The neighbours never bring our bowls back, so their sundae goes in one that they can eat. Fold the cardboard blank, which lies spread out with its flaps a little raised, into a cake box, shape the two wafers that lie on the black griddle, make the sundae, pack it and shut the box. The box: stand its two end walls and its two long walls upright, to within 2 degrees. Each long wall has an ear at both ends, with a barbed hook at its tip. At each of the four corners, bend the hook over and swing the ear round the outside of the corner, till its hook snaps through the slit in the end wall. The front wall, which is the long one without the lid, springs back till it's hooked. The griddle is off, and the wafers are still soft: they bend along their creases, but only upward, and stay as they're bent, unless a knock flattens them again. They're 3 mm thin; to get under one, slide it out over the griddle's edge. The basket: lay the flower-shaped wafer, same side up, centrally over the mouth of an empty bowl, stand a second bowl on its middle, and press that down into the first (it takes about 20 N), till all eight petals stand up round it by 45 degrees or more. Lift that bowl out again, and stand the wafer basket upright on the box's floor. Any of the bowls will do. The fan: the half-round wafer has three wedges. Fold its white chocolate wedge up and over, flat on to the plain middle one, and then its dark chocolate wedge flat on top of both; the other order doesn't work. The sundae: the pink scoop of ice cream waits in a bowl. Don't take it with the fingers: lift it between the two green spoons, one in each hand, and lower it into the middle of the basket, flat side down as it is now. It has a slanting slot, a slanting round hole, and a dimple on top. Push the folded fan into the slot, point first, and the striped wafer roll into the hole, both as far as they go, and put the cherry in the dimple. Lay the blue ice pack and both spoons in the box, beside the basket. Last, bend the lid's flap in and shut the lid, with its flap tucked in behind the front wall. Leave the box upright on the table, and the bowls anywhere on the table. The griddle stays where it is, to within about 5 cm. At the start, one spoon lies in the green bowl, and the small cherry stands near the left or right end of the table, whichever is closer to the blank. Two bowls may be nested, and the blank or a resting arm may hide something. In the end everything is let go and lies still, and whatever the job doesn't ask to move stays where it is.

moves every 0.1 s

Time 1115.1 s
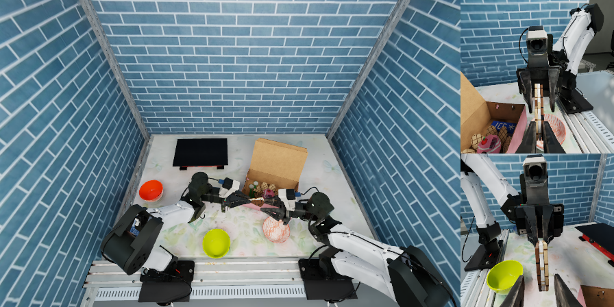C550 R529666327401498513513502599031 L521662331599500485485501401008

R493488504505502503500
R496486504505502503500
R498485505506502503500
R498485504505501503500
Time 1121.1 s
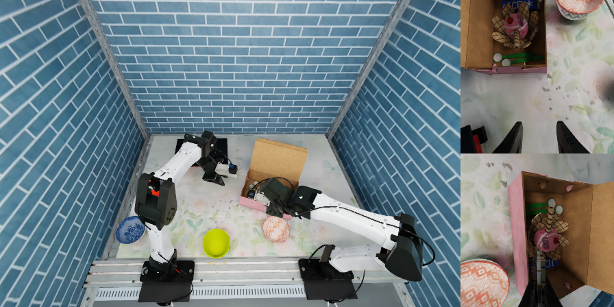C550 R542687342488585551524453585008 L497683362552585490471507405037

R517512506505496469493 L498508489492501502500
R518515507503497476493 L498508489492501502500
R517517507502498483493 L499508490493501501500
R517517507501500489493 L499508490493501501500
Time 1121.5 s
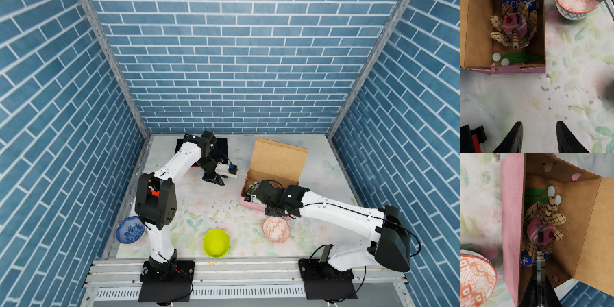C550 R544690344502584554512446584008 L496683362552585490471507405037

R515518506500500492493 L499508490493501501500
R514519504499501493493 L499508490493501501500
R509517505499500494493 L499509490493501501500
R506516505500500495493 L499508490493501501500
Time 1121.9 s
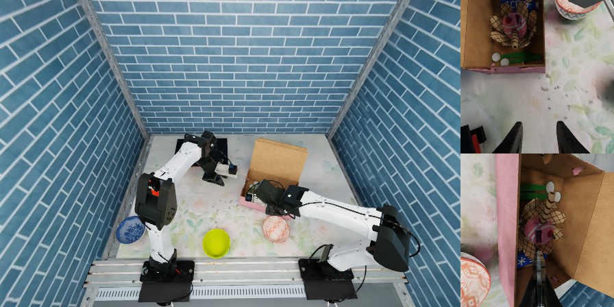C550 R545692346503584554511446583008 L496683362552585490470506405037

R504515506500499495493 L499508491493501501500
R504516506500499496493 L499508491493501501500
R504515506500499496493 L500508492494501501500
R506514504500500496493 L500508493494500501500
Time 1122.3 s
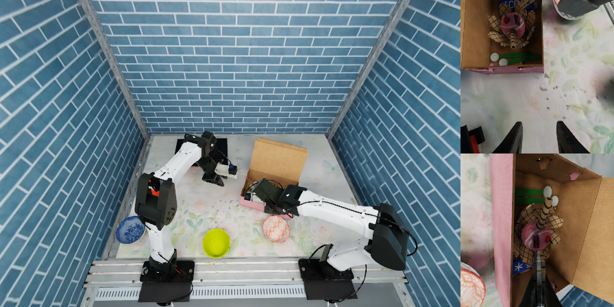C550 R544693348502583556511444582008 L496683361551585489470506405037

R506513501499500495493 L500508493494500501500
R507513499499500495493 L500508493494500501500
R508513499498500495493 L500508493494500501500
R509513499498500495493 L500508493494500501500
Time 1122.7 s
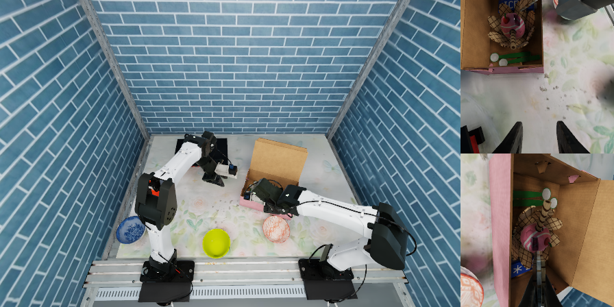C550 R544693349502583556511444582008 L496683361551585489470505405037

R509513498498500494493 L499508493494500501500
R509513498498500494493 L499508494494500501500
R509513498498500495493 L499506495495500500500
R509513498498501495493 L500504496496500500500
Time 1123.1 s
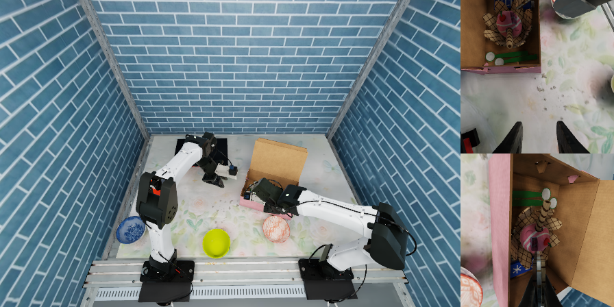C550 R544693349502583556511444582008 L496684361550585486470503405037

R509513497498501495493 L500503496
R509513497498501495493 L500502496
R509513497498501495493 L500502497
R509513497498501495493 L500502497
R509513497498501495493 L500502497
R509513497498501495493 L500502497
R508511498498501495493 L500502497
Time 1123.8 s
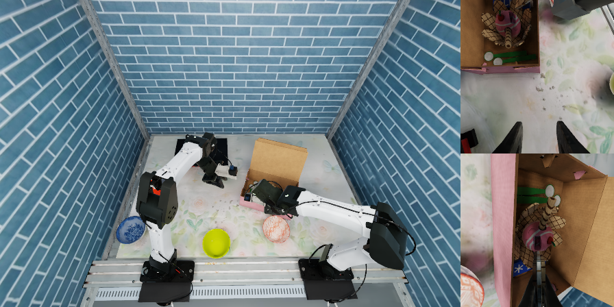C550 R545695348504583555509445583008 L496684360550585486470502405037

R505506500499501497493 L500502498
R503502500 L501502498
R503500500 L501502498
R503500500 L501501498
R503500500 L501501498
R503500500 L501501498
R503500500 L501501498
R503500500 L501501498
R502500499 L501501498
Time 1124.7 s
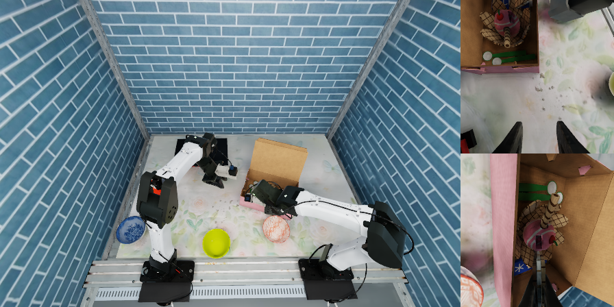C550 R546696348505583555509445583008 L496685360550585485470501405037

R502501499
hold
hold
hold
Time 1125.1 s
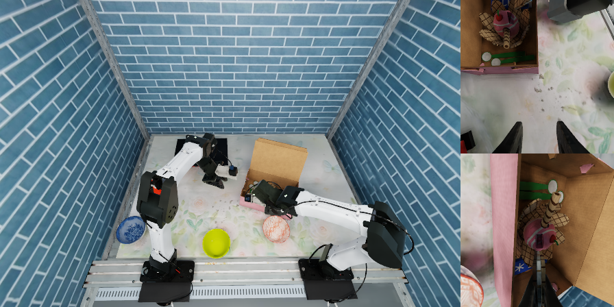C550 R546696348506583555509445583008 L496685360550585484470500405037

hold
hold
R501502503501501500493
R502503506502502500493
R502504508502503500493
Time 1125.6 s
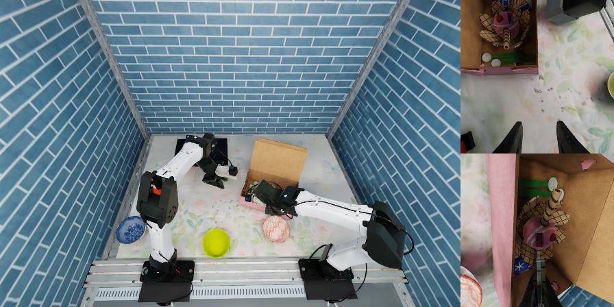C550 R547697349507583555509445583008 L496685360551585484470500405037

R499503507502503500493
R497503506
R496503505
R496502505
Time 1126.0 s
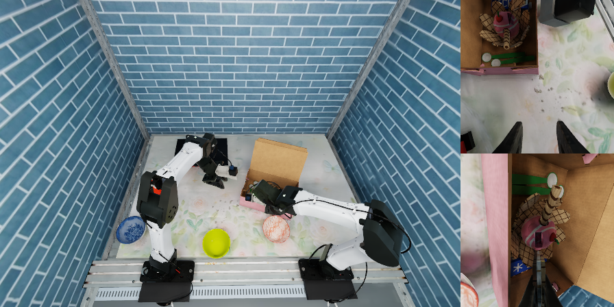C550 R548698350509583555510444582008 L496685360551585484470500405037

R496502505501499501493
R496503505
R497504504
R496505504
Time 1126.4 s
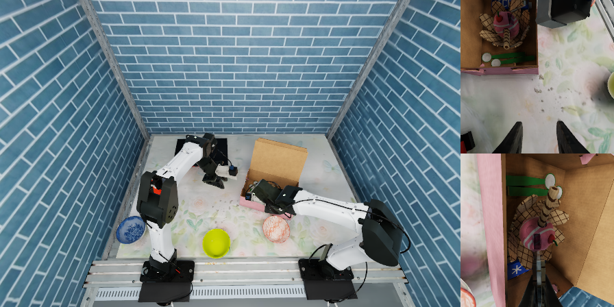C550 R548698351509583556511444582008 L496685360551585484470500405037

R496505503
R496503503
R496503503
R496502502
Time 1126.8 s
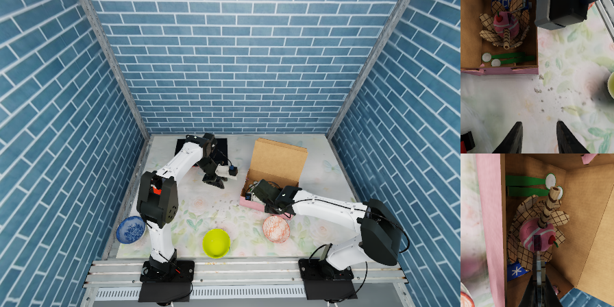C550 R547699351509582556511443582008 L496685360551585484470500405037

R496502501500499501493
R496502501
R496502501
R496502501
R496502501
R496501501
R496501501
R496501501
R496501501
R496501501
R496501501
R496501501
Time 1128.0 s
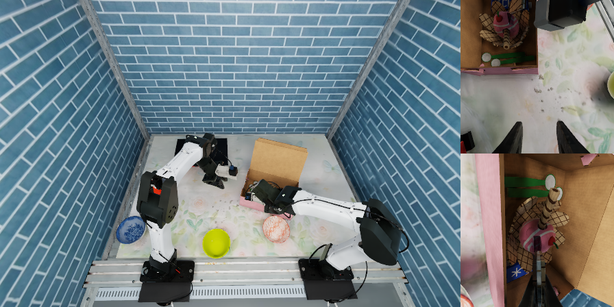C550 R547699351508582556511443582008 L496685360551585484470500405037

R497501500
R497500500
R498500500
R498500500
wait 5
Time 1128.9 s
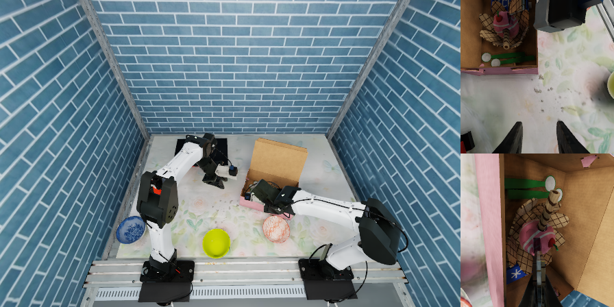C550 R547700351508582556511443582008 L496685360551585484470500405037

R498500499499499501493
R497500500
R497500500
R498501500
hold
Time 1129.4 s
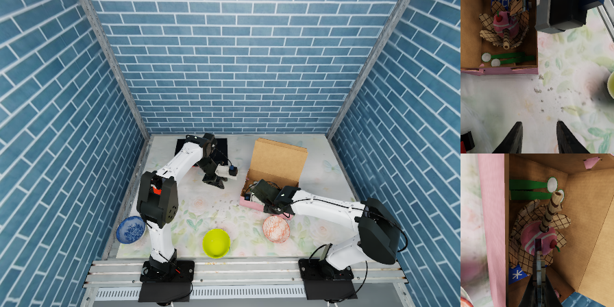C550 R546700351507583556510444582008 L496685360551585484470500405037

R499501500
hold
hold
R500502500
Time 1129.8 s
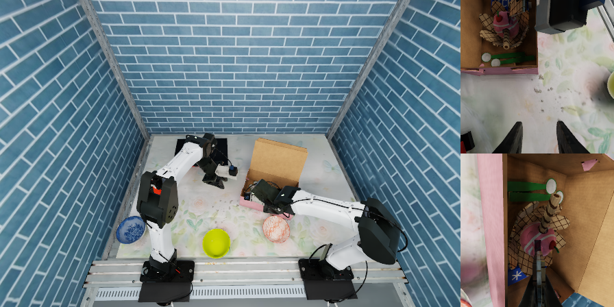C550 R546700352507583556511444582008 L496685360551585484470500405037

R501503500
R501503500
R501504501
R501504501
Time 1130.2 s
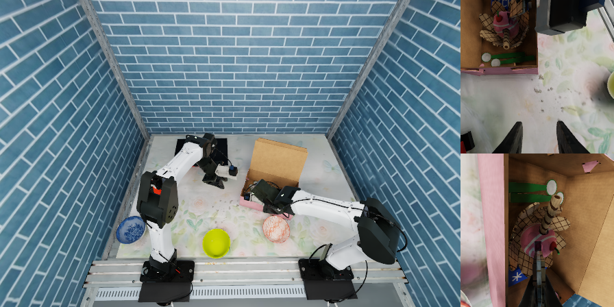C550 R546700352507583556510444582008 L496685360551585484470500405037

R502503501
R502503501
R502503501
R502503501
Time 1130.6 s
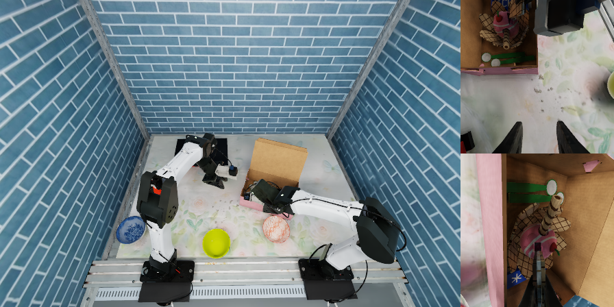C550 R546701352507583556510444582008 L496685360551585484470500405037

R502503501
R502504501
R502504501
R502504501
